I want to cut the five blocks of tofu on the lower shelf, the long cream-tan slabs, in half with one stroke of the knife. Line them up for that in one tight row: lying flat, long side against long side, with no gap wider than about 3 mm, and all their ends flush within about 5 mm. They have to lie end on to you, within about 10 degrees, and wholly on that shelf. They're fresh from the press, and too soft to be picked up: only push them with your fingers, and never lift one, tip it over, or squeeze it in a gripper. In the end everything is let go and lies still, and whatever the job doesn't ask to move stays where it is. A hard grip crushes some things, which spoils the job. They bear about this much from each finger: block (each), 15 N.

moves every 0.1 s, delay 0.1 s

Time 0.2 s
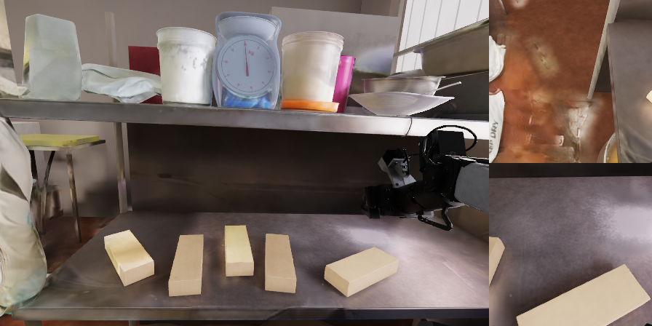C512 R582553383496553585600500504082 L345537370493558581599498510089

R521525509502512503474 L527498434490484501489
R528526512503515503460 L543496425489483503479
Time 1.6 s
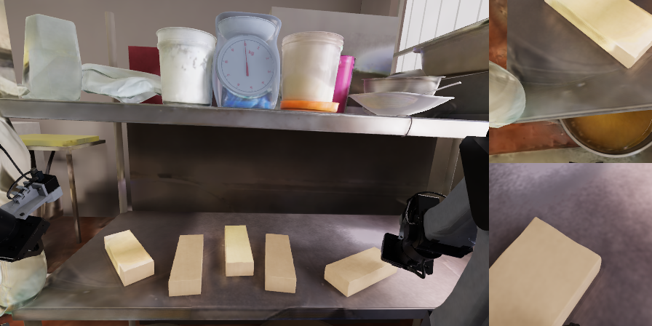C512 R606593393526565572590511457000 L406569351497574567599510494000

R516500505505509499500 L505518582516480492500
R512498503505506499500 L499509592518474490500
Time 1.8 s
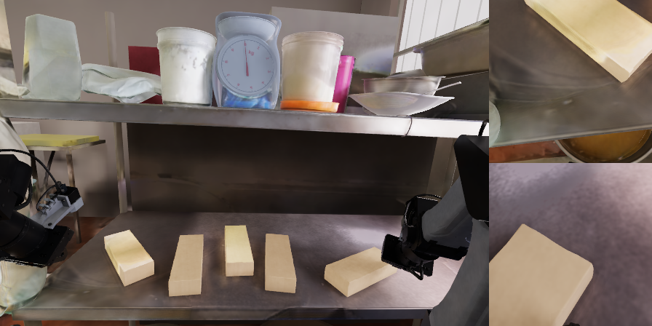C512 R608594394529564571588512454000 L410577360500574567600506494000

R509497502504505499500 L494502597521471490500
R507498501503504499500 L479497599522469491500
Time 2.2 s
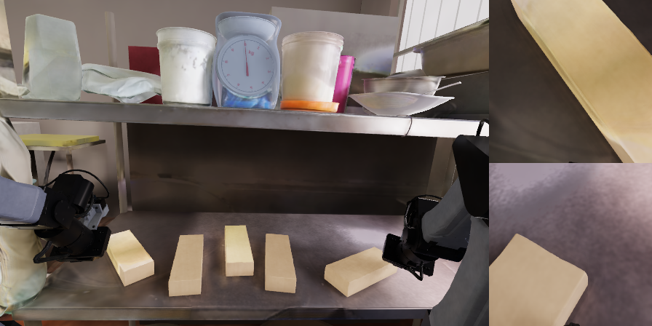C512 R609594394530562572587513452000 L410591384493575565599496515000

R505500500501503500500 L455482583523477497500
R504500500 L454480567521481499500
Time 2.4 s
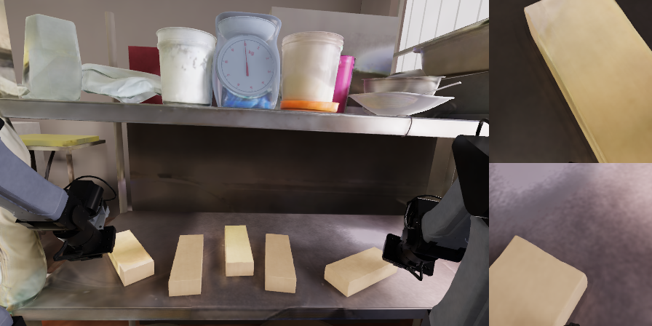C512 R610594395531562572587513452000 L405595395487573567596493526000

R503499500 L459486552517485500500
R502500500 L469486536513489501500
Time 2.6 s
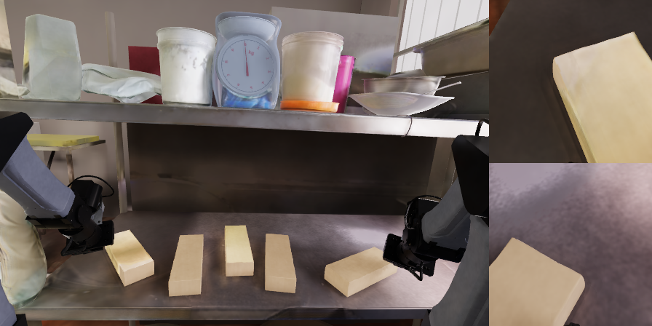C512 R610594395532562572586513451000 L399596404482569570594490534000

L476486528511492502500
L483483521509495502500
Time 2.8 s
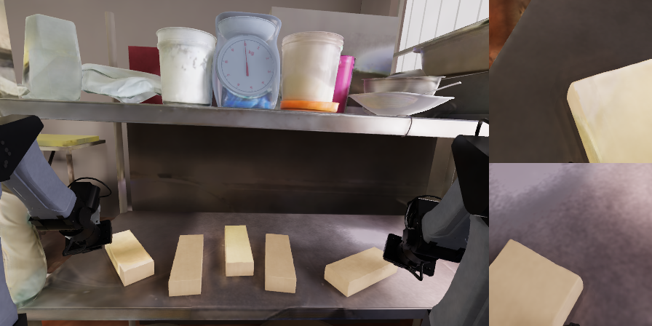C512 R610594395532561572586513450000 L395598407480568571592489538000

L487482517508496502500
L490483514507496502500
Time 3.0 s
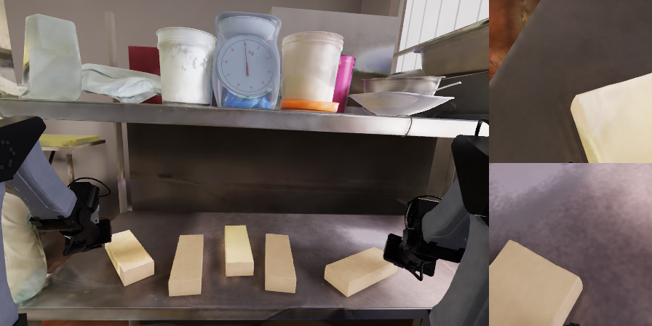C512 R611594395533561572586513450000 L394597408479567571592488538000

L491484512507497502500
L491485512506497502500
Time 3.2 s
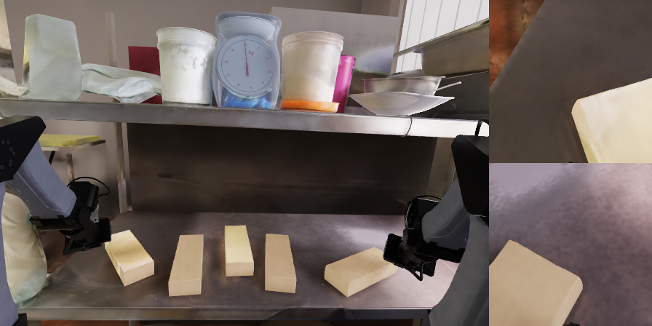C512 R611594395533561572586513450000 L394597409478566572591488539000

L492485511506497502500
L492488510505497502500
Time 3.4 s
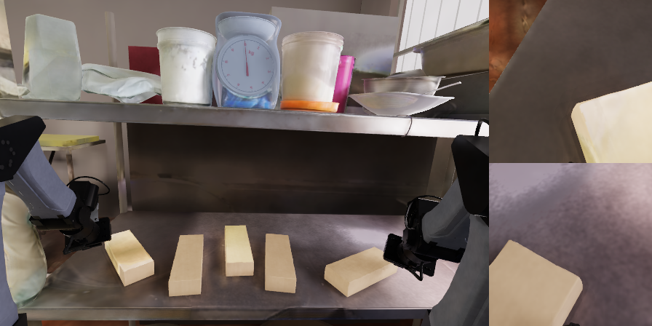C512 R611594395533561572586513450000 L393596410478565573591488539000

L494492506503498501500
L496497502
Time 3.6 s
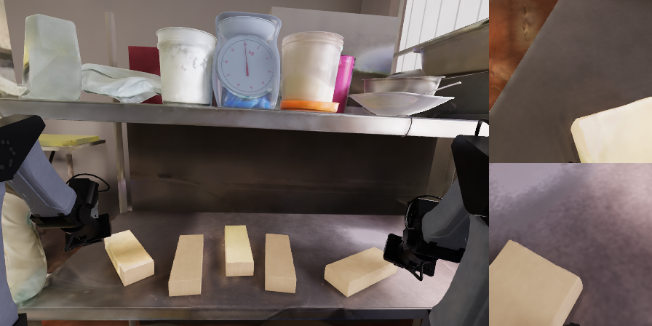C512 R611594395533561572586513450000 L392594411476562574591487540000

hold
hold
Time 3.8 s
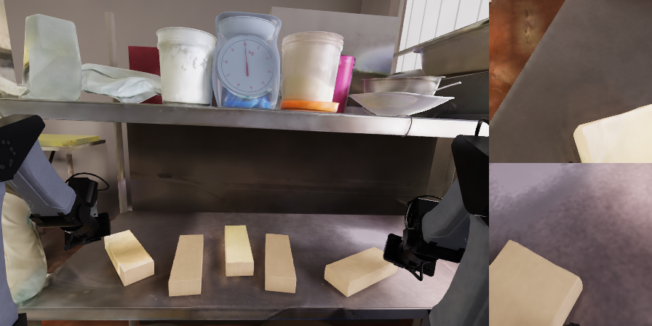C512 R611594395533561572586513450000 L391593412475562575591487540000

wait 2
R500507501 L502509500
R500515501 L504517500
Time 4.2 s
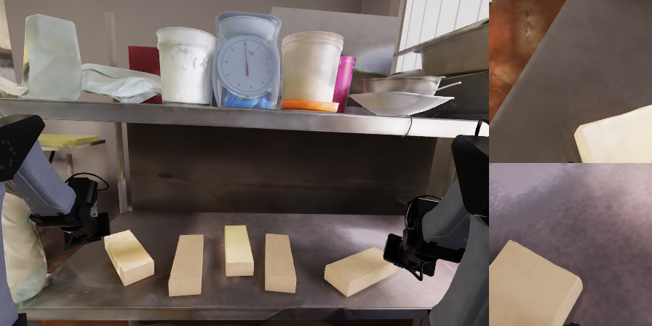C512 R611594395533561572586513450000 L391593412475562575591487540000

R500524502 L506526500
R501527504 L509532498
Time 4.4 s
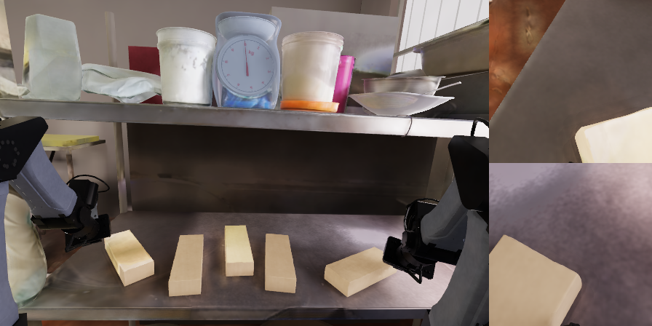C512 R610597394532563571586513450000 L391595413475562575590487541000

R502519508503500498500 L511531496
R503511511505500497500 L514527496
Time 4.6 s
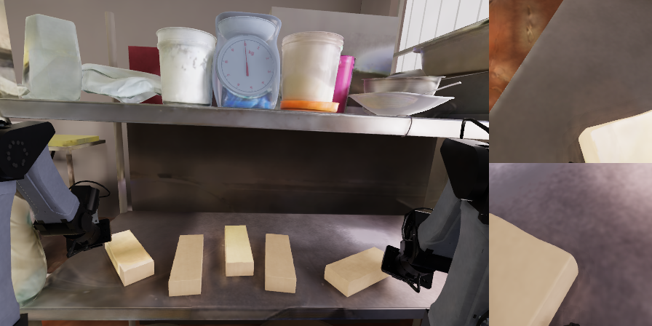C512 R610604394531566569585512449000 L391600413474562574590487542000

R501499515506500497500 L515515500
R498495517506500497500 L515508502
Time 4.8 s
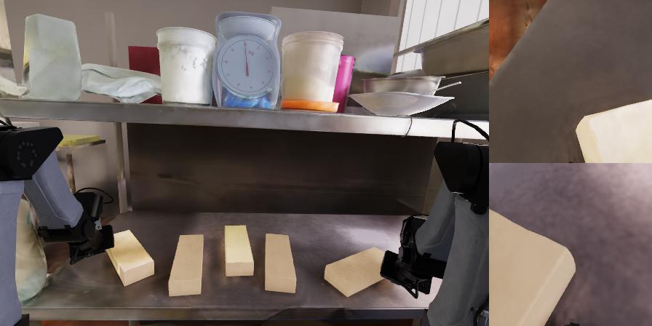C512 R611607395532565569585512449000 L392604413475562574590488541000

R494492521505497498500 L516505504501502500500
R491491527505493498500 L518504506500505500500
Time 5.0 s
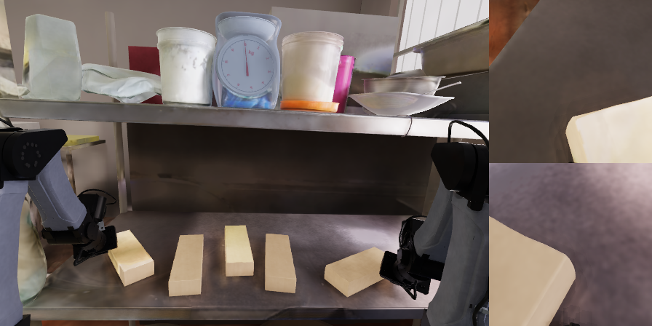C512 R611608396532564570585512449000 L394604414475562575590487541000

R488490534505490499500 L521503510500509499500
R485488541505487499500 L527501515501513499500
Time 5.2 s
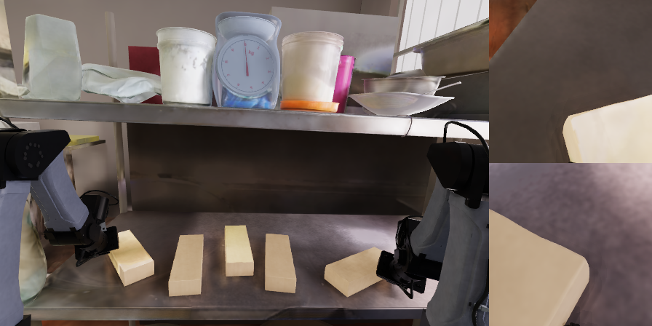C512 R610608398531564570586512450000 L394605415474562574590488542000

R477487546505483499500 L533500517501516498500
R470487550505479499500 L539500518501520498500
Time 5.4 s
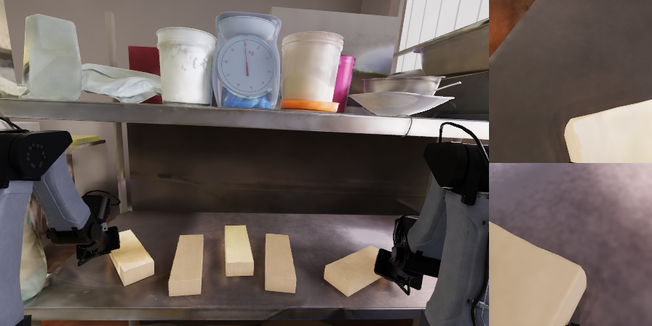C512 R609608402530564571587512452000 L395605416474562574590488541000

R464489548505477500500 L543499518501522498500
R460492545504476501500 L546500517500523498500
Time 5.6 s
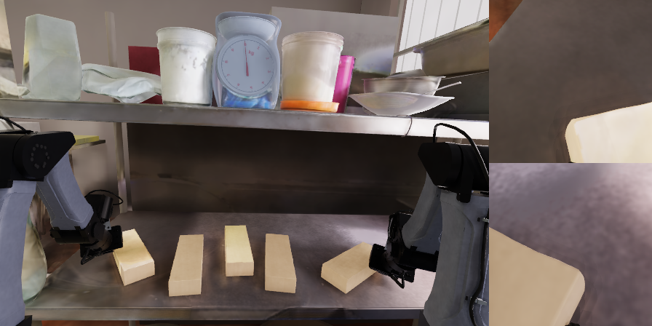C512 R607607408526562574590511458000 L397605418477561576592488538000

R454494541503475502500 L548500515500524498500
R450496538502475502500 L550501512500525498500
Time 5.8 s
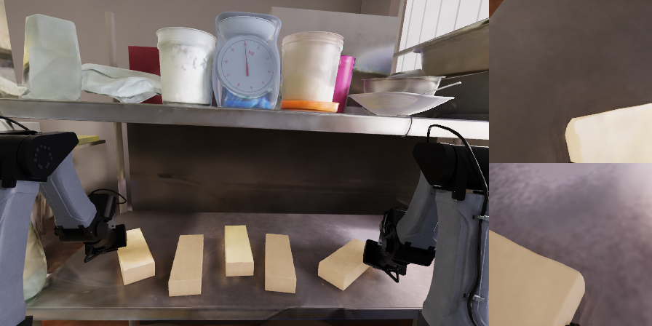C512 R605607412523561576592512463000 L399605420480561577593488534000

R445498533500474502500 L551502508499525498500
R441501529499474503500 L553503506499525498500
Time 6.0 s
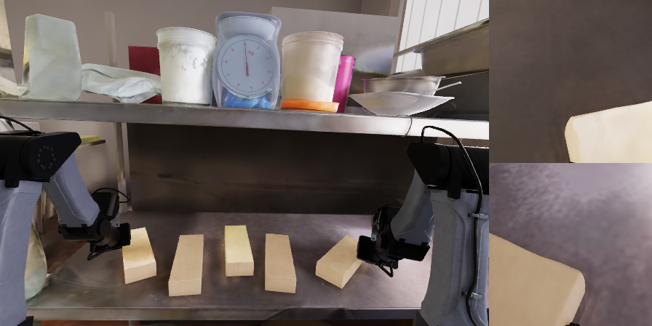C512 R601605417517560578595512470000 L402605423484560578595489528000

R438503524498473503500 L556504503498525497500
R436504520498473503500 L557505500498525497500
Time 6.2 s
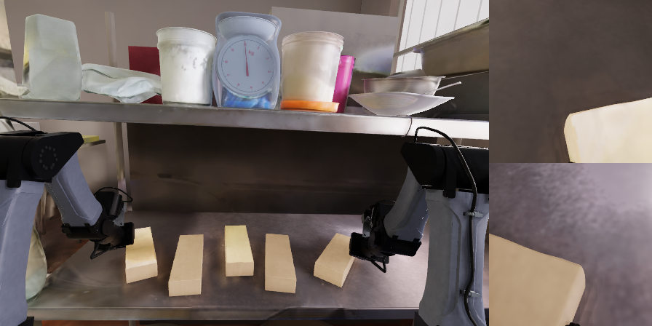C512 R594605422510559580597511479000 L406604425490560580597489521000

R435504515497473503500 L558506497497526497500
R432505511497472503500 L558508494497526497500
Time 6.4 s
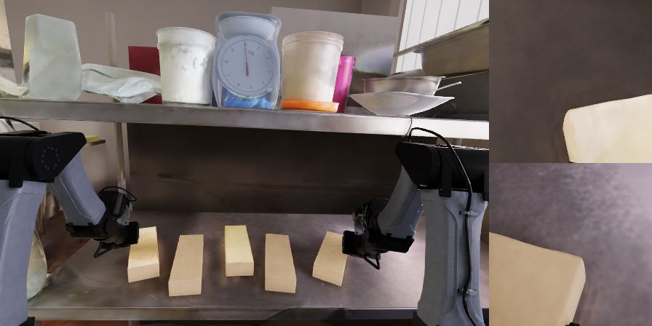C512 R589604425504559581599511487000 L410604426494559580598489515000

R431506505497472504500 L558509491496526497500
R431506501497472504500 L558509487496526497500
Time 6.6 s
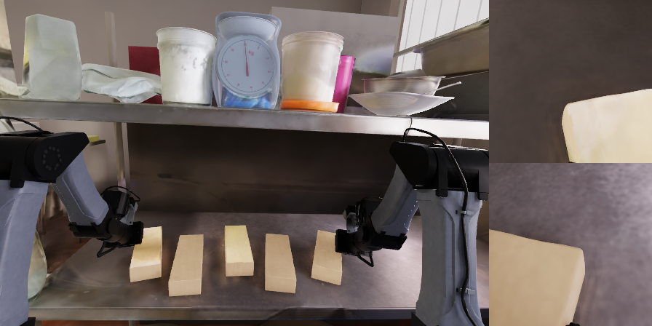C512 R582604427498559581599511495000 L414603426499559581599490508000

R435507497496472504500 L555509485496525497500
R438507495496472504500 L553510483495525496500
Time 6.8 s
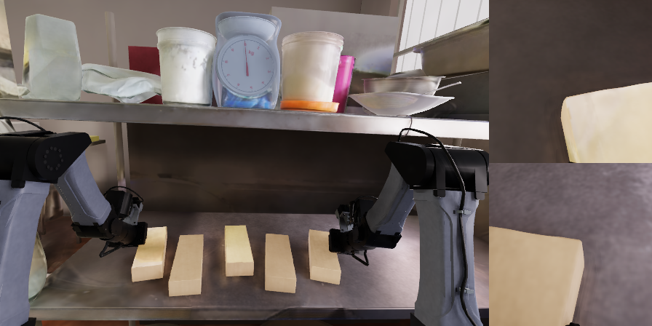C512 R577604428492559581599510503000 L418603427504559581599490503000

R445508493496474504500 L548510482495523496500
R450508491495476504500 L543510482495521496500
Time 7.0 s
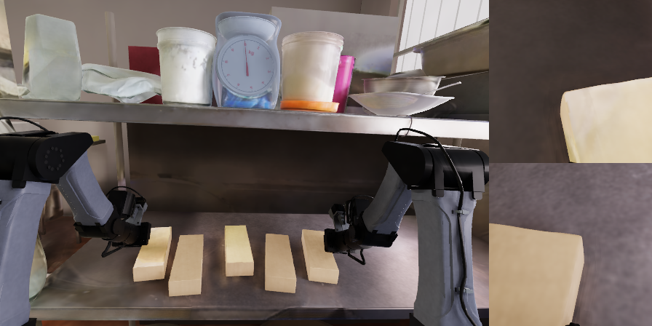C512 R572604428486559580599510510000 L421603426508559581599490497000

R457508491495480504500 L539510482495519497500
R462507492495483504500 L535510483495517497500
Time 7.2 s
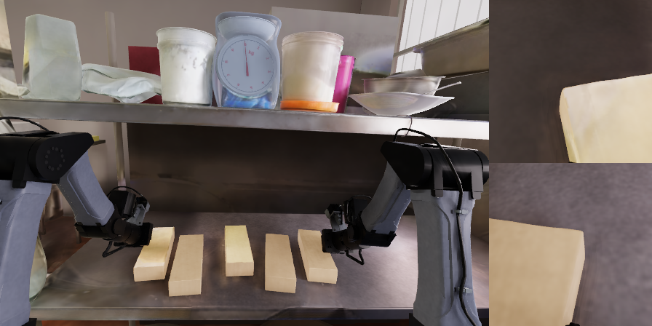C512 R570604428483559579598510514000 L423603426511559580599490494000

R465507492495485504500 L533510483495516497500
R466507492495485504500 L533510483495515496500
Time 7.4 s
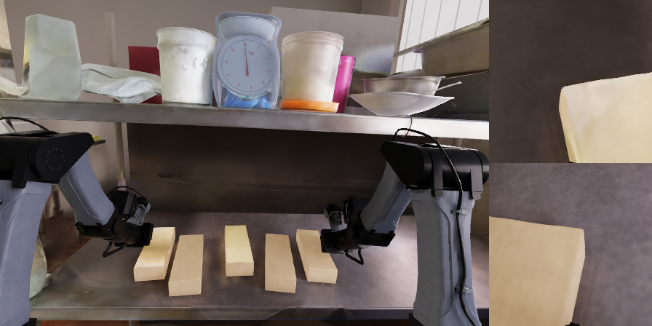C512 R569604428482559579598509516000 L423603426511559580599490493000

R466507492496485505500 L532510483495515496500
R466507492496485505500 L532511483495515496500
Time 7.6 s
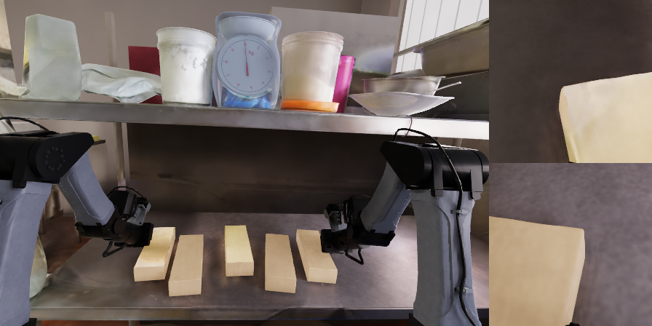C512 R569604428481559579598509517000 L424603426512559580599490493000

R470507492496487505500 L529510483495514496500
R475507492496489504500 L525510484494512497500
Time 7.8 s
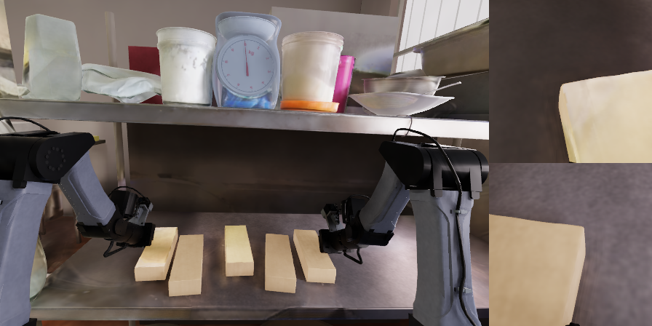C512 R567604428479559578598510519000 L426603426514558580599490489000

R476507493496490504500 L521510485495510497500
R478507493496491504500 L516509486495508497500
